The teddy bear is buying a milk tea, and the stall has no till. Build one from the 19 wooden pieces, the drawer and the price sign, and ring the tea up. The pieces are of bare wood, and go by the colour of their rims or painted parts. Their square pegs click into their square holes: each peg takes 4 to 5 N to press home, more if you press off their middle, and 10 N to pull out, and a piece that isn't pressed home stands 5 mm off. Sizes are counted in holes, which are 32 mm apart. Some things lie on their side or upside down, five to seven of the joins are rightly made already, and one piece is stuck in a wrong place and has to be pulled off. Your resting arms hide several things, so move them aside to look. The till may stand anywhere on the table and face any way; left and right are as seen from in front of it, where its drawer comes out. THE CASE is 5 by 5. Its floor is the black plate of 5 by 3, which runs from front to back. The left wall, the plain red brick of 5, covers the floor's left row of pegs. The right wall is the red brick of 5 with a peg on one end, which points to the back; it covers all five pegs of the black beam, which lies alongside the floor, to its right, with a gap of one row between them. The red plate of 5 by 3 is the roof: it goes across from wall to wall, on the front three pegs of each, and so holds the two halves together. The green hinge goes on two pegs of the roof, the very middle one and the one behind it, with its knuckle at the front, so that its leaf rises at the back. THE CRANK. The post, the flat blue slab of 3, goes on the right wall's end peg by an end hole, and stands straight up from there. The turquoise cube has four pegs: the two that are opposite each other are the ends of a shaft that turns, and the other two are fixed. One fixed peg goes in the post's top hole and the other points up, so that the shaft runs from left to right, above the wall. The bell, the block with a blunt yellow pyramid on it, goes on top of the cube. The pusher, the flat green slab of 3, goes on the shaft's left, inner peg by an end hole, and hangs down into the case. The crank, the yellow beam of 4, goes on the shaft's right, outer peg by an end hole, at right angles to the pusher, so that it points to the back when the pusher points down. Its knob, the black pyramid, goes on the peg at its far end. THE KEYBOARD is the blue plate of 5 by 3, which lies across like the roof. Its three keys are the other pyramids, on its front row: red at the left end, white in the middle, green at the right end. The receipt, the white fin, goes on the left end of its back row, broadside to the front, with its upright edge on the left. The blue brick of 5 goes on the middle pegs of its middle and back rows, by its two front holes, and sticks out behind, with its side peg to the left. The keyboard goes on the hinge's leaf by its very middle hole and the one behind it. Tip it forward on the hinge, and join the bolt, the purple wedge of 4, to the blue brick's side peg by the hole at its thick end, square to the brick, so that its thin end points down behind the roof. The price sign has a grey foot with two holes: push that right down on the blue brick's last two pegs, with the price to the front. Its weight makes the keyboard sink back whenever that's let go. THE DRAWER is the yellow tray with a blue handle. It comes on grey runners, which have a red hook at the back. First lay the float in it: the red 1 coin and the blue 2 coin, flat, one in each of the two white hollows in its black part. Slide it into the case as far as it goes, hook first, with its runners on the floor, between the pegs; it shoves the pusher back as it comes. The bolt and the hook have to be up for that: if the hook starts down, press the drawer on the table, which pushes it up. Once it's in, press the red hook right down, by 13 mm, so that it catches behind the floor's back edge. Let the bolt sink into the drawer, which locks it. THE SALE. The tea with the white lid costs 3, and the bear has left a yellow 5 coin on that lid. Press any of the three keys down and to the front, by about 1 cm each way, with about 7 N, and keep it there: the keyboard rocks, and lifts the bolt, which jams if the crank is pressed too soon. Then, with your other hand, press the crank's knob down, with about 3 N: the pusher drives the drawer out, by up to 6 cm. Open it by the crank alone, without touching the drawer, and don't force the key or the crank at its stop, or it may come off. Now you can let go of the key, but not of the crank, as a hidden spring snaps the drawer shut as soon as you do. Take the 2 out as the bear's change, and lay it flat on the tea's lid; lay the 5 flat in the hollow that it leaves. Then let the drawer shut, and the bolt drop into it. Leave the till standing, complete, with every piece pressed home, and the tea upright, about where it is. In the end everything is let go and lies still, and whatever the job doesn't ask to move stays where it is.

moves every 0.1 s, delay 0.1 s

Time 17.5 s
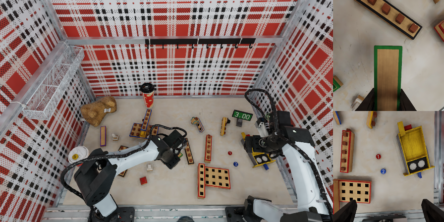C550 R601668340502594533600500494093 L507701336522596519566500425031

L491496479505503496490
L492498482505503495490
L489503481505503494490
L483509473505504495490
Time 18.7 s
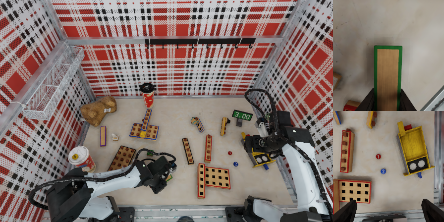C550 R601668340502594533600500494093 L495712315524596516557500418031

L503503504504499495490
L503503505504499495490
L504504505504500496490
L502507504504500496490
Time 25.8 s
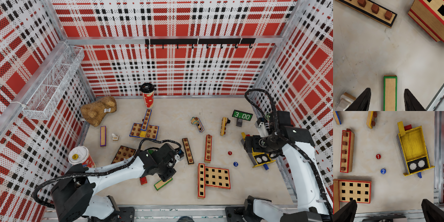C550 R601668340502594533600500494093 L508699327537590521556496418046

L532477525499505491500
L533477527499505491500
L533479529500506490500
L534479530501506490500
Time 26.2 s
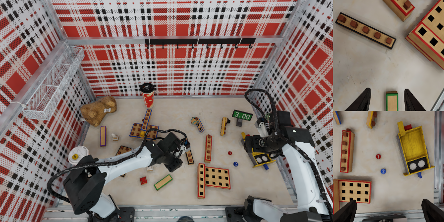C550 R601668340502594533600500494093 L517694336543588520554492416046

L533480531501506490500
L533479533502506489500
L533479536503506488500
L533480536503506488500
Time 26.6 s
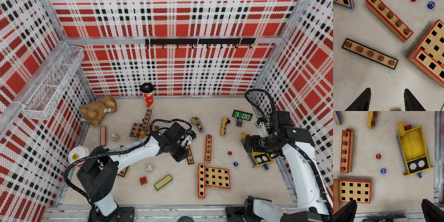C550 R601668340502594533600500494093 L525691347550585519551489415046

L532482538504506488500
L532483539504507488500
L530484539504507488500
L529484540505507488500
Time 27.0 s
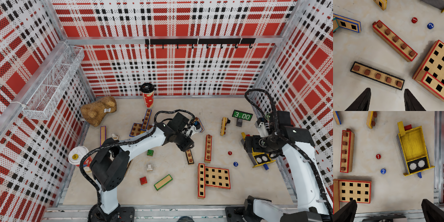C550 R601668340502594533600500494093 L534689359557580520548487413046

L528485541506507488500
L527486541506507488500
L524488542506507488500
L522490543507508488500
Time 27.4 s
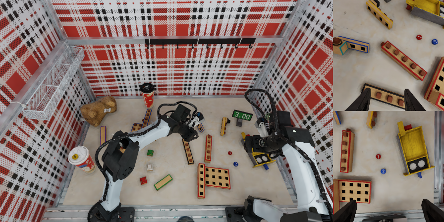C550 R601668340502594533600500494093 L541688374565573521543487411046

L521491543507508488500
L519492544508508488500
L517494544508508488500
L515495542509508488500
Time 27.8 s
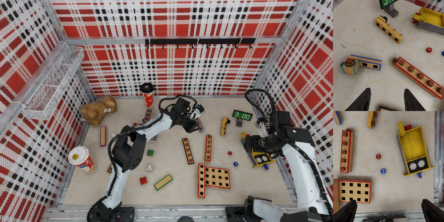C550 R601668340502594533600500494093 L545689387570567522539489409046

L512498543510508488500
L510500542510509488500
L508501542510509488500
L507498528508508490500
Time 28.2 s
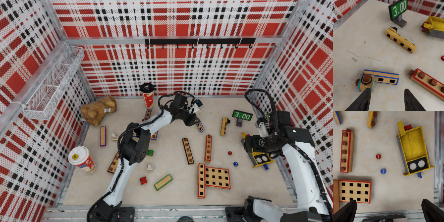C550 R601668340502594533600500494093 L547692401577560524535493407046

L505500522508507491500
L505499517508507492500
L506499519508507491500
L504501518507506492500
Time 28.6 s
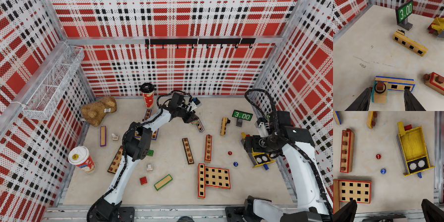C550 R601668340502594533600500494093 L547696408580554524531496405046

L501501515506505493500
L501500510505505495500
L503498506505505495500
L505497503504504495500
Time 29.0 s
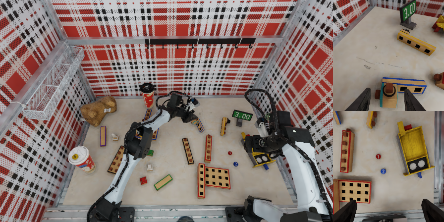C550 R601668340502594533600500494093 L546699412582552524530498405046

L505499502504504496500
L504503501503503496500
L503508500501503497500
L502509499501503498500
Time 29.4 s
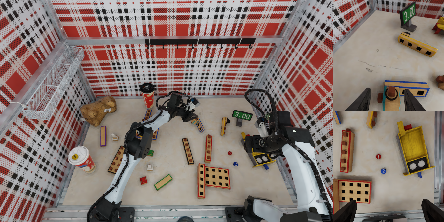C550 R601668340502594533600500494093 L547699413583549526529500404046

L502508498500503498500
L502506498500503498500
L502505498500503498500
L502505498500503498500
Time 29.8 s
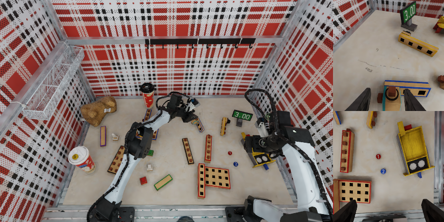C550 R601668340502594533600500494093 L547699413583549526529501404046

L502505498500503498500
L502505498500503498500
L502505498500503498500
L502505498500503498500
L501505498499503498500
L501504498499503499500
L501503499
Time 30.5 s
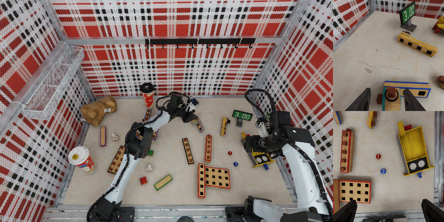C550 R601668340502594533600500494093 L548700413584548525528500404046

L500503499
hold
hold
L500498500
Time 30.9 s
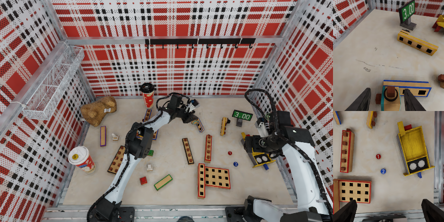C550 R601668340502594533600500494093 L548701413584549524528500404046

L500498500
hold
hold
L500498501
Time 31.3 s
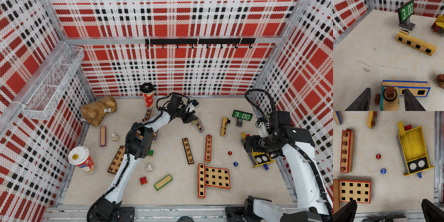C550 R601668340502594533600500494093 L548701412584548524527500404046

L500498501
hold
hold
hold
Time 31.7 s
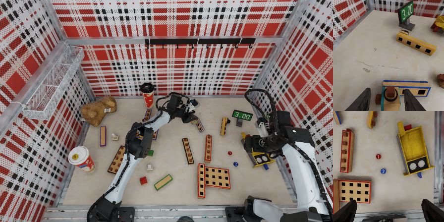C550 R601668340502594533600500494093 L548701413585548523527499404047

L500502500501500499515
L500506500501500499515
L500511500500500500507
L499516499
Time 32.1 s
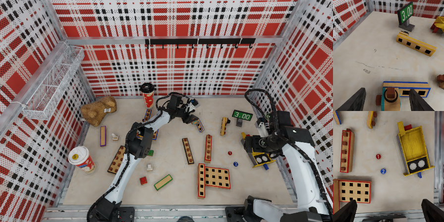C550 R601668340502594533600500494093 L548701413585547523526500404061

L499520499
L499521499
L499521500
L499520500
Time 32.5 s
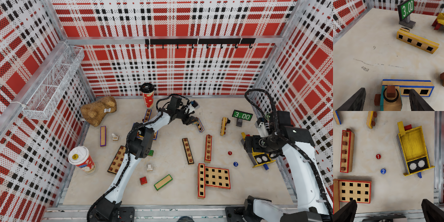C550 R601668340502594533600500494093 L548705413585548523526499403061

L499515500
L499514499
L498513499
L498513499
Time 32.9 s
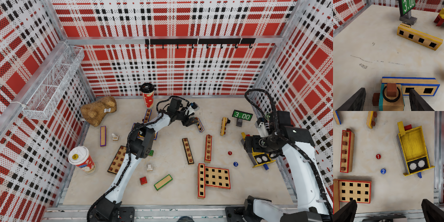C550 R601668340502594533600500494093 L548708413585548523526499403061

L498515499
L499515500
L499514499
L499513499
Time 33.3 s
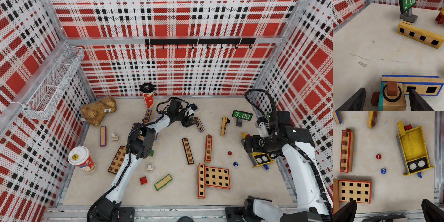C550 R601668340502594533600500494093 L548711413585548523526499403061

L499509499
L498507499
L498507499
L498507499
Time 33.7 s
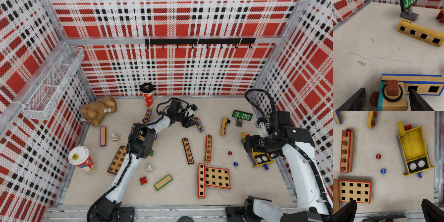C550 R601668340502594533600500494093 L548712413585548523526500403061

L499506499
L499506499
L499506499
L499506499
L499506499
L499506498
L499505499
L499503499
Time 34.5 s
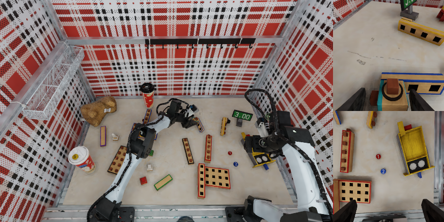C550 R601668340502594533600500494093 L548713413585548523526500403061

hold
L499502500
hold
L499502499
hold
L499502499
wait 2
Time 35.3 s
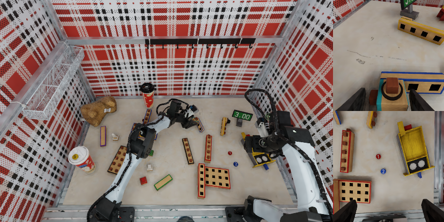C550 R601668340502594533600500494093 L547714413585548523526499403061

hold
hold
L500497501
L500497501
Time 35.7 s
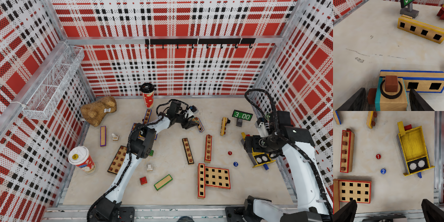C550 R601668340502594533600500494093 L547714412585548523526499404061

L500498501501500499468
L500497501501500499468
L500498501501500499484
L500498500500500500488
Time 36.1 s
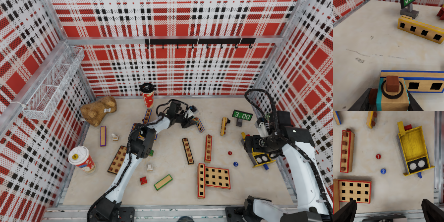C550 R601668340502594533600500494093 L547714412585547523526500403042

L500498500500500500488
L500498500500500500488
L500498500
L500497500
L500497500
L500497500
L500497500
L500498500
L500497501
L500498500
L500497500
L500498500
L500498500
L500498501
L500498500
L500498500
L500498500
L500498500
L500498500
L500498500
L500498501
L500497501
L500498500
L500498500
L500498500
L500498501
L500498500
L500489500
L500480501
L499463496500500501490
L498446491501501502490
L493429480503502505490
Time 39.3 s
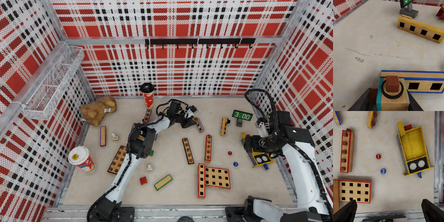C550 R601668340502594533600500494093 L547714412585549522526498403042

L489416472506503507490
L492431478507502505490
L490448476507502507490
L489470469505503511490
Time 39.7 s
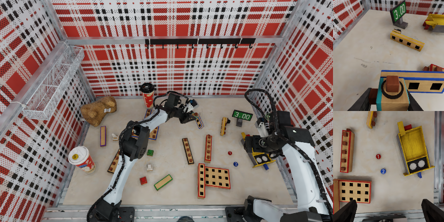C550 R601668340502594533600500494093 L543693406583551522524503403042

L487485461502504514490
L487485457505506517490
L486482455508508518490
L488482465508507515490
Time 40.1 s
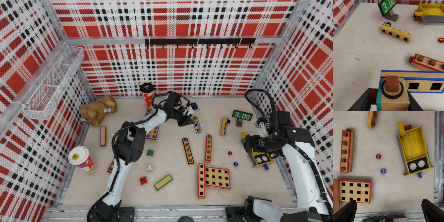C550 R601668340502594533600500494093 L539691395576562518518507402042

L486487465509508516490
L483495464508509519490
L479503458508511522490
L479502456508514523490
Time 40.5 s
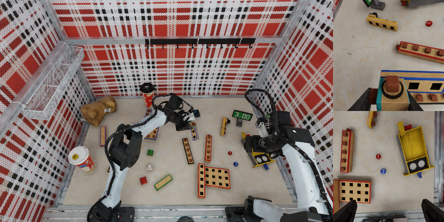C550 R601668340502594533600500494093 L536690384567572516507515401042

L478501457508515523490
L475501460508516522490
L473501461507516522490
L471502461506517522490
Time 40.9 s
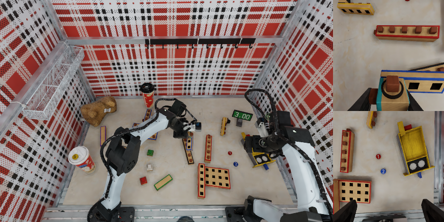C550 R601668340502594533600500494093 L530694371551585510485520403042

L471501462506518522490
L471500463505519522490
L470499464505519522490
L469499466504519521490
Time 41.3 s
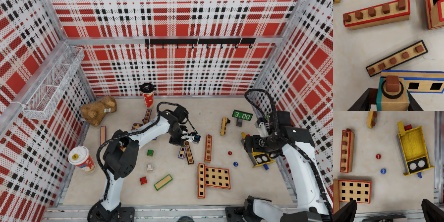C550 R601668340502594533600500494093 L524696362537593506467519408042

L469499468503520521490
L470499471502520521490
L475502477502521521490
L479504481501521521490
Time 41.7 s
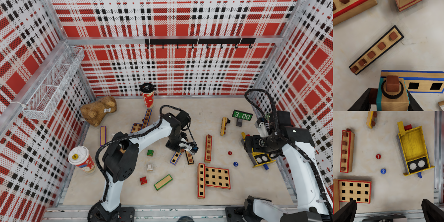C550 R601668340502594533600500494093 L518698354521598503447514417042

L485511487501519519490
L490517493500515516490
L491522496499512514490
L492519497499509512490
